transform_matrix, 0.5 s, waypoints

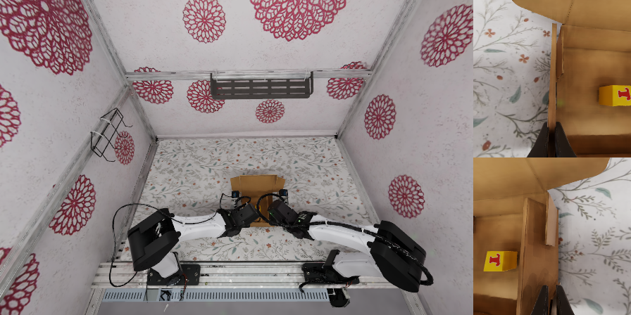R 230 -115 52, 58 15 -80, -1 -98 -20, 10. L 226 44 49, 58 -12 -81, -2 -99 13, 8. Camera -126 41 891, 63 1 -78, -1 -100 -2
right matrix: 0.814 -0.014 0.581 0.230 -0.126 -0.980 0.152 -0.115 0.567 -0.197 -0.800 0.052; gripper: 0.010
left matrix: 0.815 -0.023 0.579 0.226 0.055 -0.992 -0.117 0.044 0.577 0.127 -0.807 0.049; gripper: 0.008

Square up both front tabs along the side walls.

right matrix: 0.814 -0.015 0.580 0.230 -0.126 -0.980 0.152 -0.113 0.567 -0.197 -0.800 0.054; gripper: 0.009
left matrix: 0.815 -0.020 0.579 0.226 0.053 -0.993 -0.110 0.046 0.577 0.120 -0.808 0.049; gripper: 0.004
